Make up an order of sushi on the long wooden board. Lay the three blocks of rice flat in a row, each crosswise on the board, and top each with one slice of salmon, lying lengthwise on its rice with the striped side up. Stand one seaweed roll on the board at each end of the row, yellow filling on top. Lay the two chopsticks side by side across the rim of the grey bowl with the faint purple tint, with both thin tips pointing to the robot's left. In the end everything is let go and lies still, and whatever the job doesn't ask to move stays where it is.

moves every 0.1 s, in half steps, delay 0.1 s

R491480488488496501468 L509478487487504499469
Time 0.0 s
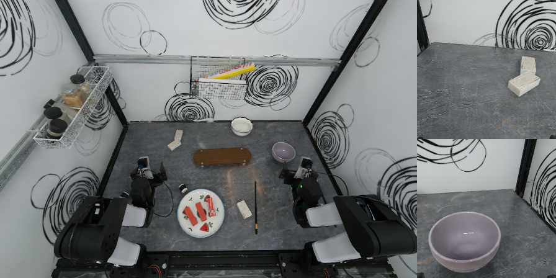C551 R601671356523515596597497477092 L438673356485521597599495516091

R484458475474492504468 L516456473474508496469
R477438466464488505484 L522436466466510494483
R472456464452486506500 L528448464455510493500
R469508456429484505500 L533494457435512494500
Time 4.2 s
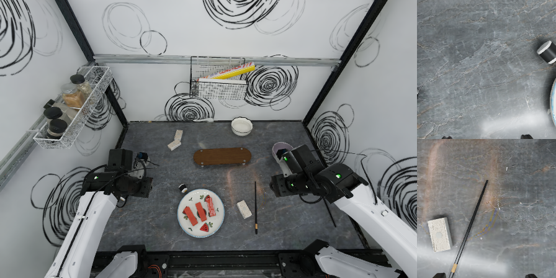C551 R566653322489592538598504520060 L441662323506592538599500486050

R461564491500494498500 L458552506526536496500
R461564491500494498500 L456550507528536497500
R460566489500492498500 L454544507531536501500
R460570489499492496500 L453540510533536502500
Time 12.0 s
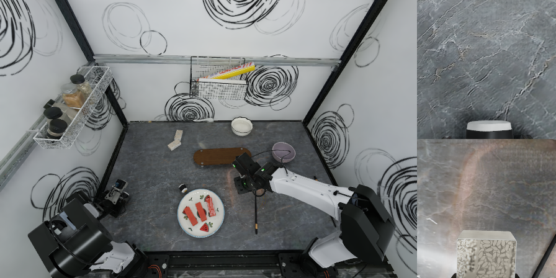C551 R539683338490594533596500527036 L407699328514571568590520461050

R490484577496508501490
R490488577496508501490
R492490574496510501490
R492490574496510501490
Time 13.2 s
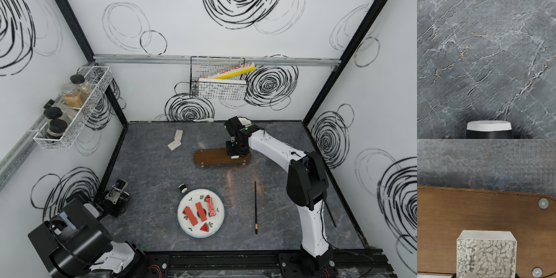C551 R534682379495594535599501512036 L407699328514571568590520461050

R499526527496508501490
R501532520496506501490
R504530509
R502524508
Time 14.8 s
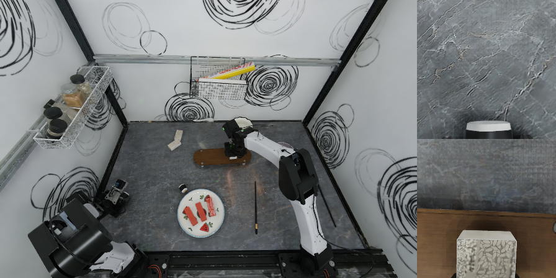C551 R534691384496594534600501510036 L407699328514571568590520460050

R505514497
R503510495
R500504498
hold
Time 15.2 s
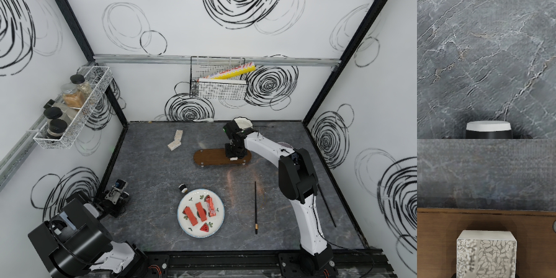C551 R535693383497594533600501508036 L407699328514571568590520460050

hold
hold
hold
hold
R498498500502500501519 L500504500500500500492
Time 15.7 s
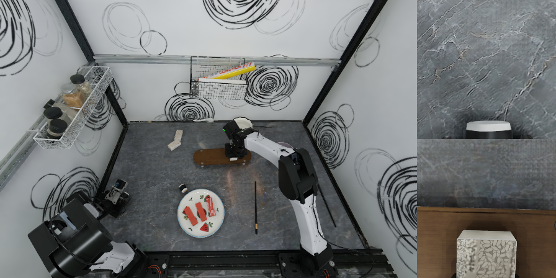C551 R535693383496594533600501508036 L407699328514571568590520460050

R498496500502500501519 L500506500500500500492
R498496500502500500513 L500508500500500500491
L500508500500500500495
R499486496 L500506500500500500483
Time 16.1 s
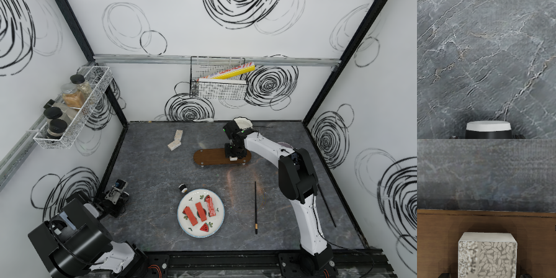C551 R534693384496594533600502508053 L407699328514571569590520461039

R500476494 L500506500500500500485
R500464494 L500506500500500500491
R500450494 L500504500500500500493
R499434494 L501504498500500500493
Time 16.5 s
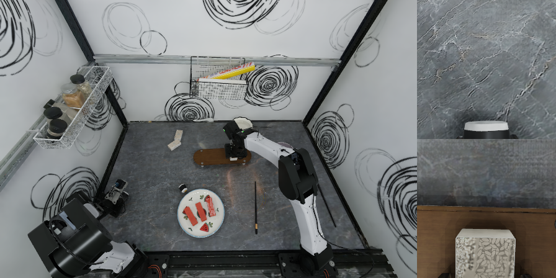C551 R535693383497595532600501508053 L407698328514571569590520461031

R499420496502500501500 L501502498500500500493
R501414487500502502500 L504486491
R503410481499504502500 L504468484
R509420463495504503477 L512446481494504501490
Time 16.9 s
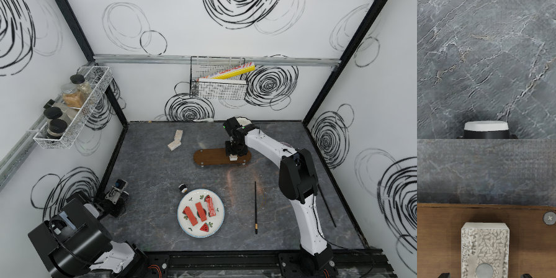C551 R535688383497595531600501507053 L407698328515571569589520460031

R515430451493504504477 L516428482493506504490
R519442444493504504488 L533432498486516510490
R519454437493504504500 L553446514477524516504
R521468435490506502500 L572468523470530520500
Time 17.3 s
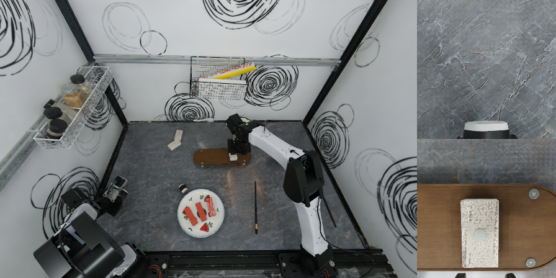C551 R537681377497596528600502505031 L411689328516572567586523455030

R519474437490506502500 L570478524466528523500
R520478439492506502500 L560482524468524529490
R520478439493506504500 L552478528471522532490
R520476441495506503500 L549482531471520534504
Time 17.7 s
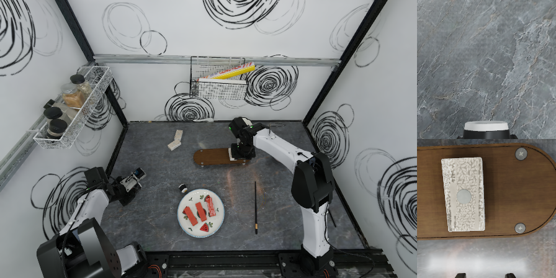C551 R541681368498598522600502501031 L426685333522582553570524433030

R519476444495506503500 L547486532471520534500
R517478444495506503500 L546486534474520537500
R517482444495506503500 L546484534477522539490
R519484442493506504500 L546484536479524540490
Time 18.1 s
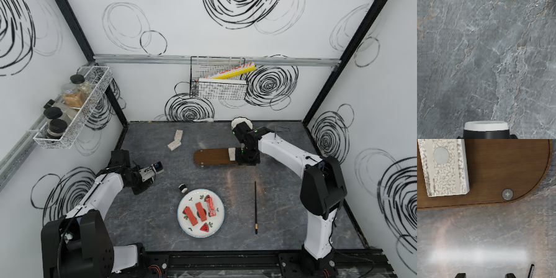C551 R544681360498598517600502497031 L438684340518590539552525418030

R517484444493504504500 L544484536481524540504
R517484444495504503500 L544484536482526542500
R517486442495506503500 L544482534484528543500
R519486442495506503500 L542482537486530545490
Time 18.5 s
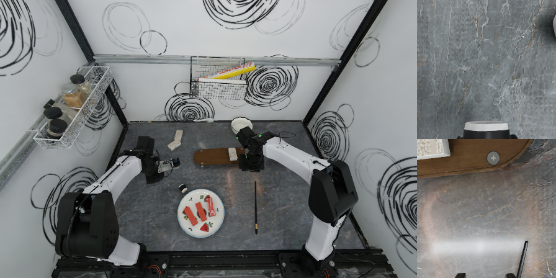C551 R548681352499599513600502494031 L449683347509596528531524408030

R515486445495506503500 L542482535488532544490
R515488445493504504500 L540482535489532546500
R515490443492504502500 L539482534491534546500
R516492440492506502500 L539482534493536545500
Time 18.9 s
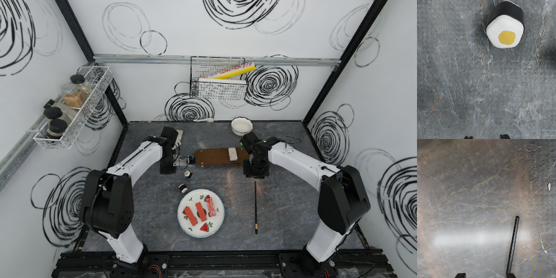C551 R551682344498600509599503490031 L461682355496597522508523403020

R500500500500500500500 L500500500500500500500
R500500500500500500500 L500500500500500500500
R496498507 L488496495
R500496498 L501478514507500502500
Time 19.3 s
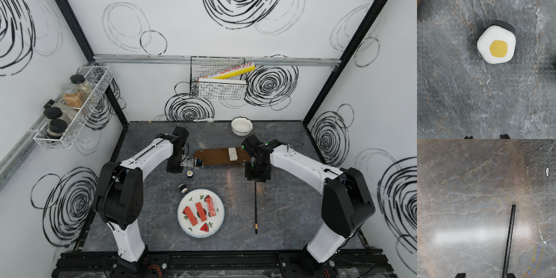C551 R552683342498600507599503488031 L465684355493598519499519402020

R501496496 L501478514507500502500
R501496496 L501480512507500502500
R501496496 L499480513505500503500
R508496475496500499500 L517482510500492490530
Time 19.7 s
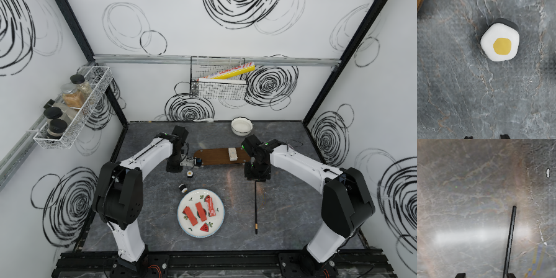C551 R552683342498600507599503488031 L465684356493598520499520402020

R514496457494502500500 L531484507494486477530
R514496457494502500500 L528496497491486480516
R514488455494502500500 L528506487484484475500
R510486458494502501500 L527508485482484476500
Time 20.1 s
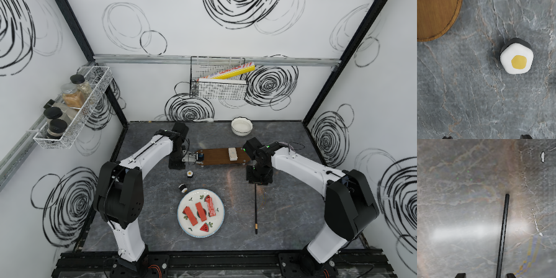C551 R554684338499600505599502488031 L469681358500598521504521402049

R513490452494502500500 L530504488481484474500
R509492461494502500500 L522502490487486481500
R506492466494502500500 L518502489487486483500
R505492470 L514502490488488484500
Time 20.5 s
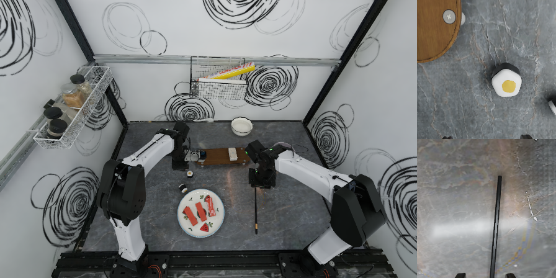C551 R555683333499600503599501487031 L474681357510598515510514402049

R508494465 L513502493486488485500
R508492465496502501500 L511502493486488487500
R508490467496502501500 L509502494488488486500
R507492469494502501500 L509502494488486486500
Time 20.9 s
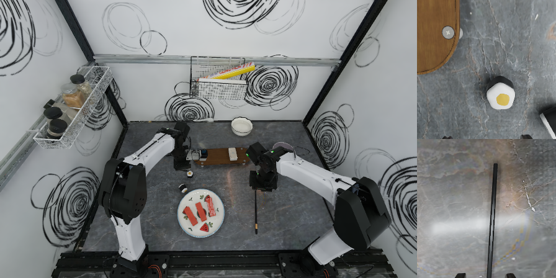C551 R556683330499600502599501486031 L477681357516598512514510401049

R505492472 L505502495489488488500
R504494476 L499502496490490492500
R503494481 L495502497493492496500
R502494485 L493500498493494498500
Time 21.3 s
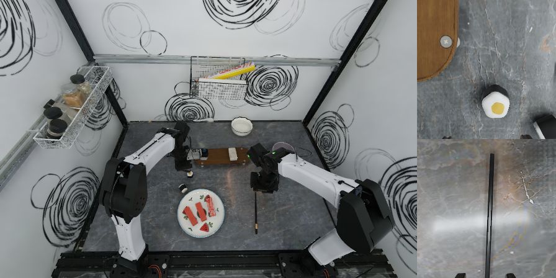C551 R557683329499600500599502485031 L478682356520597510517506402049

R502494485 L493500498495494497500
R502492485 L493502498495494497500
R503494487 L493502498496494499500
R502496491 L495502497
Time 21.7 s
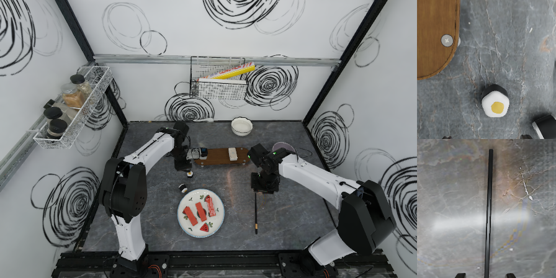C551 R557682327498600500599502485031 L478681356521597509519505402049

R501500496
hold
hold
hold
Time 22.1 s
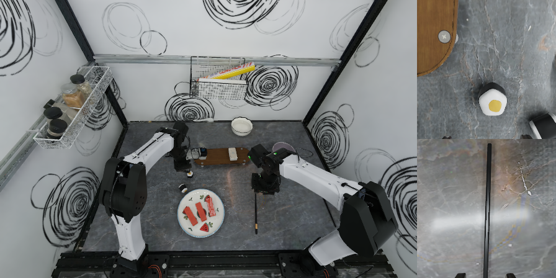C551 R557682327498600499599501485031 L478682356521597508520503402049

hold
R500528500 L499524496500502498500
R501556498500502498500 L500546490497502497500
R500550500 L499546488
R494552510 L501556489
R490552517507500502500 L506552499500504498500
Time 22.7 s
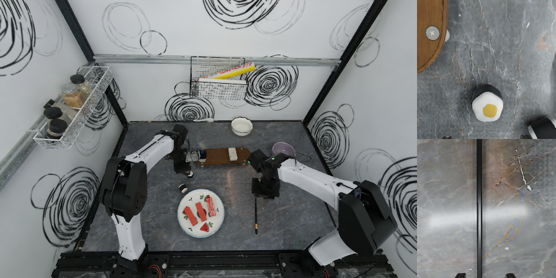C551 R558687324500600497599500484031 L477686355522597505521501402050

R493556514 L506552499
R493542514 L506542499
R492534518 L506534499
R492532518 L506530499
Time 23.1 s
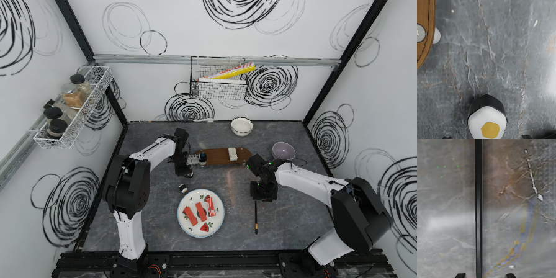C551 R558694324499600497599500485031 L478692355522597505521500402050

R493534514 L505530497
R495534512 L506532492
R495528512 L506528492
R497526511 L506528492
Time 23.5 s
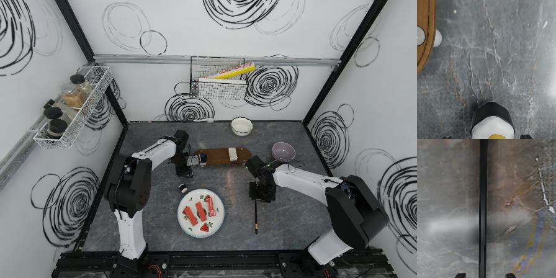C551 R558697324499600498599501485031 L478694356523597506521501402050

R499526511 L506528490
R499528511 L506530490
R498522509 L505524488
R498516509 L506518490
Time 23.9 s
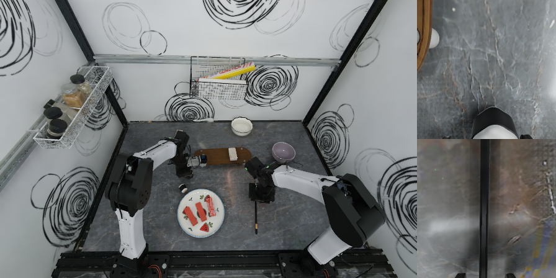C551 R557700325499600499599501485031 L478697356523597506521501402050

R498512509 L505514488
R500512508 L505514488
R500512506 L505514488
R501510506 L505514486
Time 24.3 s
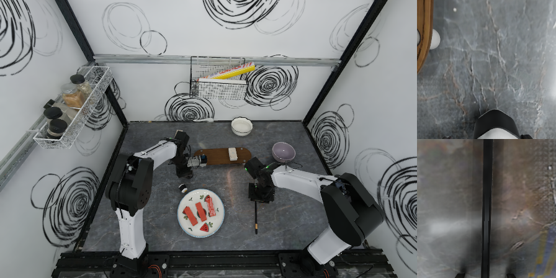C551 R557701325498600499599502485031 L478697356523597506521501402050

R501506504 L503512489
R501504504 L503506495
R501504504 L504502499
R501504504
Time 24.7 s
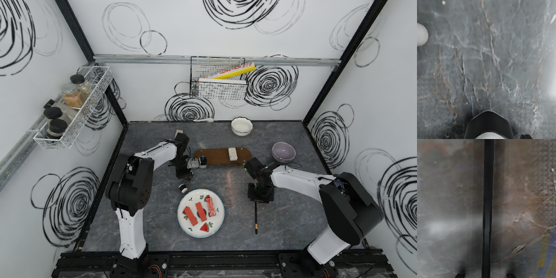C551 R557701325498600499599501485031 L478699355523597505521500402050

R501504504
R501504504
R501504504
R501504504
R501504504500500498469
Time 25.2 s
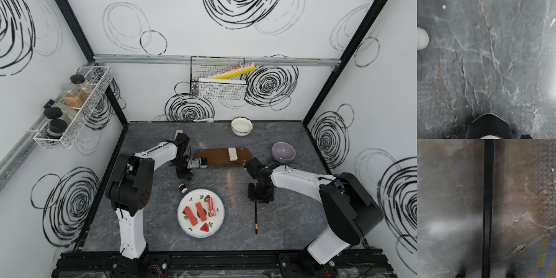C551 R557701325498600499599501485031 L478699355523597506520501402050

R500504502500500498469 L499502496
R502504501500500498489 L499502496498502500473
R502498501 L500500498498502500474
L500498500500502500486
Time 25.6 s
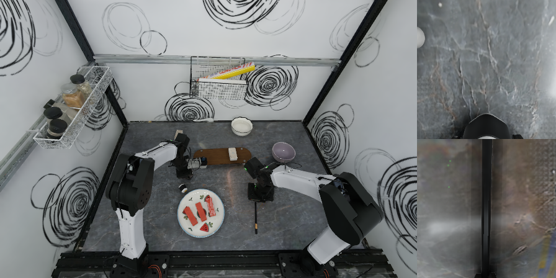C551 R557701325498600499599502485005 L478699354523597505520500402034

L500498502500500500493
R502480501 L500498502500500500493
R502462501 L500498502500500500493
R503438505502494500496 L500488502
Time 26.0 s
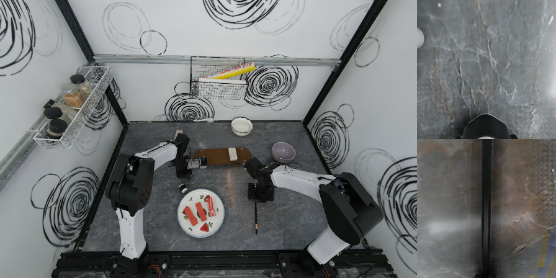C551 R557701325499600498599501485005 L478699354523597505520500402030

R502418510504488501496 L498478500500500500504
R515416525507472502496 L498466500
R526422537506458500496 L497454503
R537438549506448499496 L497442505
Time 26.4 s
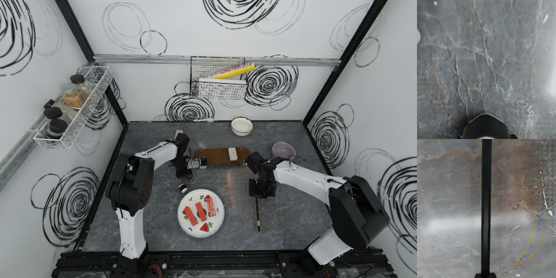C551 R557692328498600500600502491005 L478698354522597503520499402030

R542448553506442499496 L495432505
R543456557506438499496 L499424513506496499500
R541462558505436497496 L502418518506494499500
R542470560505434495496 L507420529508492498500
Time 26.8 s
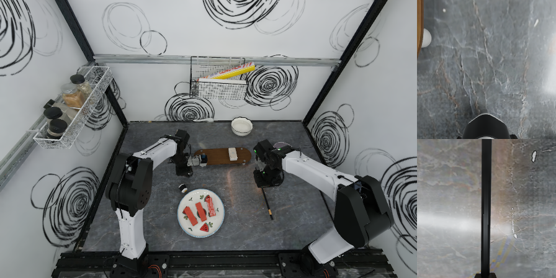C551 R562684337497600503599503515005 L478693355522598502519498402030

R540470560507432494496 L512428532506490499500
R540470562507432494496 L515442535502488500500
R543470564507434494496 L519458534498486500500
R541470564507434494496 L519474534495486503500
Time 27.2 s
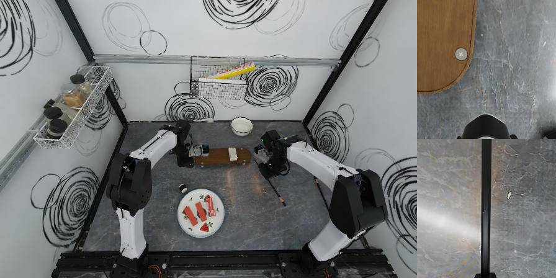C551 R568681347497600506590500543005 L481683362524597508522503402030

R542472562507434494496 L518482531495486503500
R542474562507434494496 L517480535497486503500
R542474562508434492496 L515480537497484503500
R540476562508434492496 L516484541499484502500
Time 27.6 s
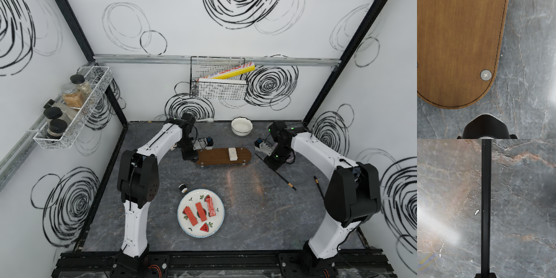C551 R574678358497600509574496567005 L486680368524597507525501403030

R538476563506434492496 L516488539497484503500
R541478564506434490496 L517500535497486505500
R543480564506436490496 L517508535497486505500
R544482559505436488496 L510522524497486505500
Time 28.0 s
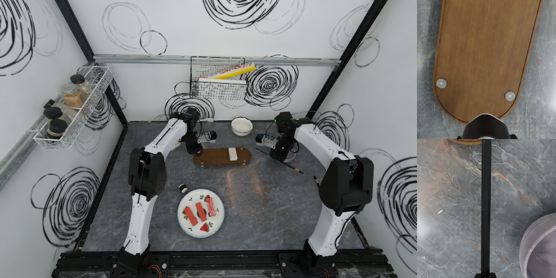C551 R580675369498599513552490585005 L490680376524597508529501404030

R544484559505436488496 L504530517499488504500
R542488560505436488496 L496530509499490504500
R542494560505436486496 L496530509501492504500
R538510552503444489496 L496532509501494504500
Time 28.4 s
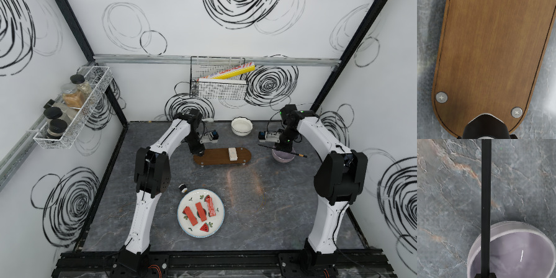C551 R585673380499599516525484596005 L492684377524597507532499405030

R531520544501454489496 L496532509503494503500
R524520529500466492496 L496524509503494503500
R515520521501478496496 L496518509503494503500
R510518516501486498496 L497510511505494503500
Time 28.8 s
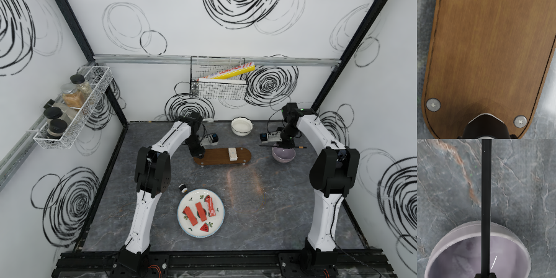C551 R589677386501599516504484599005 L492688377523597506532498405030

R510516516504492499496 L496512509503494503500
R510516514 L496512507503494505500
R511520510 L496512507503494505500
R510522508 L495514505503494503500
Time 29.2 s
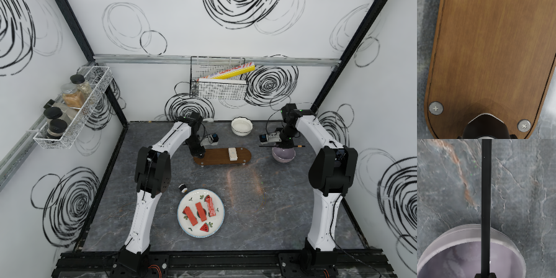C551 R589679388501598518500482598005 L492689378523597507532499405030

R510526506 L493514506501494504500
R510520506 L493510506503494503500
R510520506 L494508510503494503500
R510520506 L494510508503494503500
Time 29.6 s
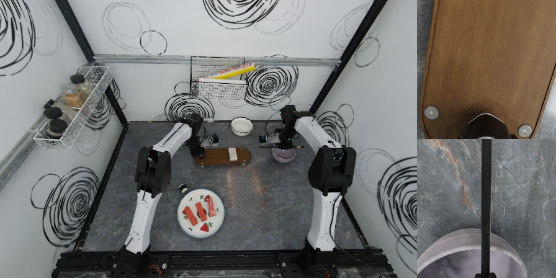C551 R589681389501598518500482598005 L492690378523597507532499405030

R511518503 L494508508503494503500
R511516501 L494508508503494503500
R511512501 L493506506501494504500
R511510501 L493506506501494504500
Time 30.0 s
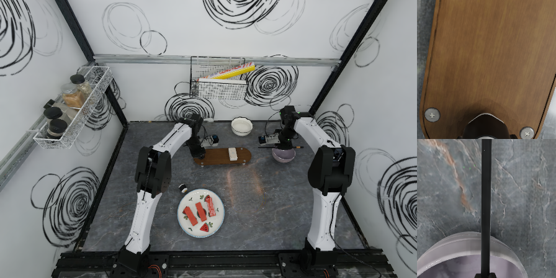C551 R589683389501598518500482598005 L493691378523597507532499405030

R510510500 L493506506501494504500
R508508500 L493504506501496504500
R504506499 L495504503
L497502503
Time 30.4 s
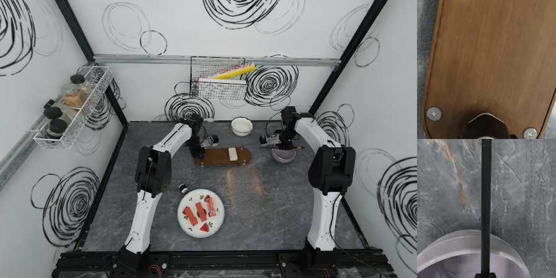C551 R590684389501598518500482598005 L492691378522597508534500406030

hold
hold
hold
hold
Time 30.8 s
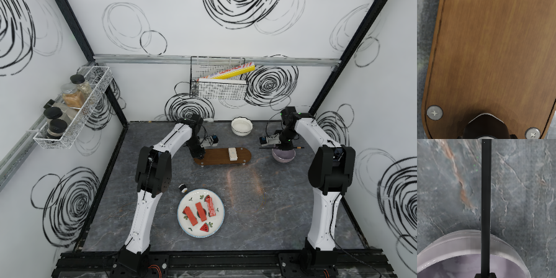C551 R590684389501598518499482598005 L492692378521597508534500406030

hold
R498500499500500502521 L500498502502500500520
R498500499500500502521 L500496502502498500520
R498498500500500502515 L500498500502498500512
R499496502
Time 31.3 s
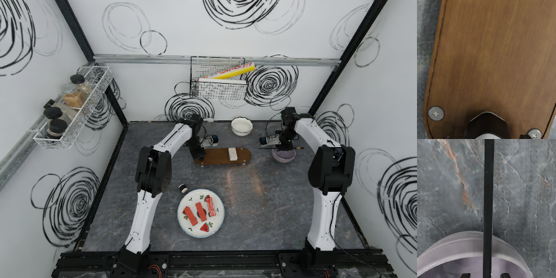C551 R590685389501599517499483599024 L492692379521597508535500406049

R498476499 L497486497
R497460497 L497472497
R498436490502502501500 L495456497
R499414488504504501500 L496440499
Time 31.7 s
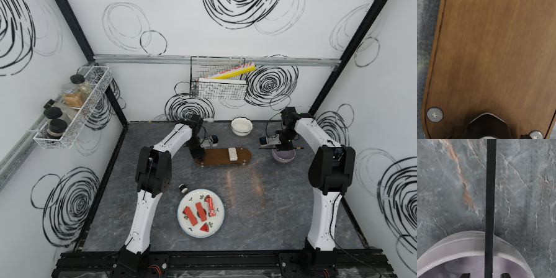C551 R590684388500599517499483599024 L492692379521597508535500406049

R479414474506510500530 L494424501504494499500
R458414465509514502530 L491418498504490499500
R437428456511518503515 L479422491504480499500
R422450453513520503500 L469420485506474499500
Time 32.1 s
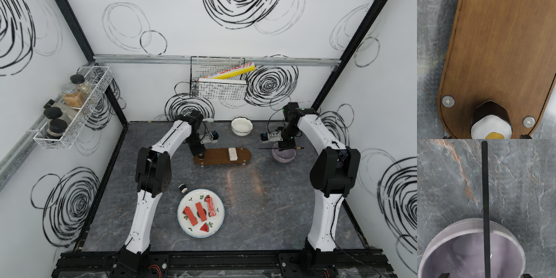C551 R588675386500598519503481598053 L492686379521597509537501407049

R417472457513522503500 L459420483508470498500
R422480468516524504500 L449424484510466498500
R428480477520526505500 L439438488512464497500
R429478481522528505500 L435448494512462497500
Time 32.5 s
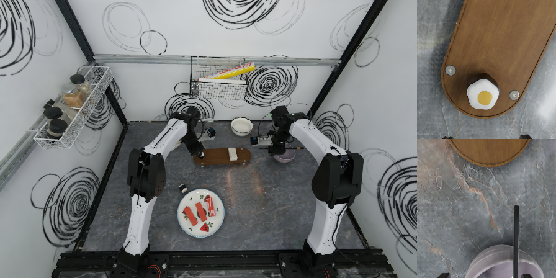C551 R574674377499598519510481598054 L487678375519597512549501413049

R427476481522528507500 L435452497514464497500
R424474484525528508500 L438452501516464496500
R425478481523528511500 L438452499516464496500
R425478481523528511500 L438452499517464496500
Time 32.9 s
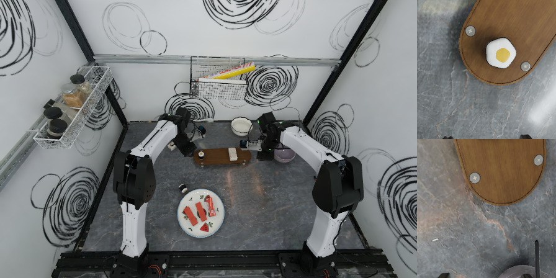C551 R561675371498597524519477595054 L478674373517597517563503423049

R426478483524528513500 L438452499517464496500
R424478484524528515500 L435454497517464496500
R424480484523528517500 L436456499517464496500
R424478484523530517500 L435458497517464496500
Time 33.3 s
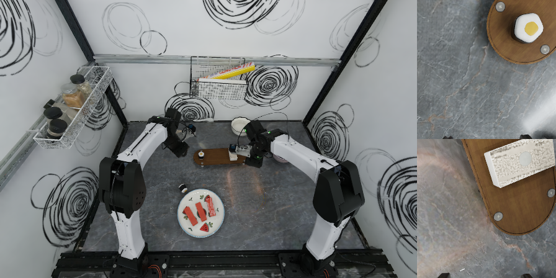C551 R549677365496596529528474592054 L469671371514596524575505435049

R422478486523530519500 L435458497517464496500
R422478484521528519500 L437458497517464496500
R422478484522528521500 L437458497517464496500
R422478484522528523500 L435460496517464496500
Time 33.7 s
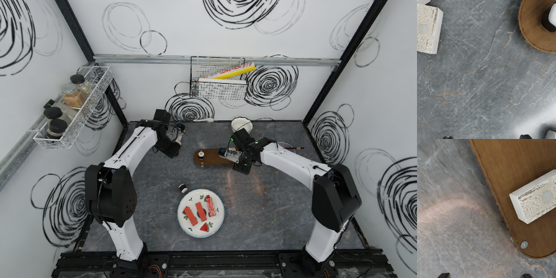C551 R536679359493594533538472588054 L460669369511595530586506449049

R422478484521528526500 L435460494517464496500
R422476486521528526500 L435462494517464496500
R420476487519528528500 L435462496518466498500
R419478487519528528500 L435462496518466498500
